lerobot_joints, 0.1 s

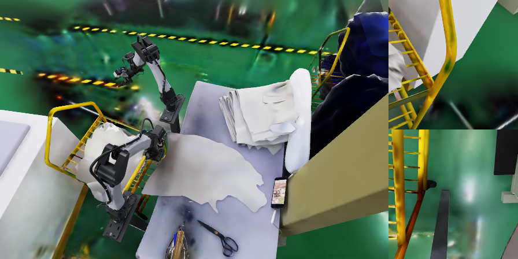R joints 82 109 69 -50 1 -9, 45 -13 25, 0 0 -100, 100 2 0, 29. L joints 150 118 55 4 -61 -76, -414 408 47, -66 -63 -40, -75 57 34, 51. Camera 387 -390 1143, -15 48 -86, 95 31 1
{"right_j1.pos": 82.2, "right_j2.pos": 109.5, "right_j3.pos": 68.7, "right_j4.pos": -49.9, "right_j5.pos": 0.6, "right_j6.pos": -8.5, "right_grip.pos": 32, "left_j1.pos": 150.1, "left_j2.pos": 117.6, "left_j3.pos": 55.3, "left_j4.pos": 4.3, "left_j5.pos": -60.8, "left_j6.pos": -76.0, "left_grip.pos": 55}

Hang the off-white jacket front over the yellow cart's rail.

{"right_j1.pos": 82.0, "right_j2.pos": 109.5, "right_j3.pos": 66.9, "right_j4.pos": -48.9, "right_j5.pos": 0.4, "right_j6.pos": -8.7, "right_grip.pos": 0, "left_j1.pos": 150.1, "left_j2.pos": 117.6, "left_j3.pos": 55.3, "left_j4.pos": 4.3, "left_j5.pos": -60.8, "left_j6.pos": -76.0, "left_grip.pos": 55}
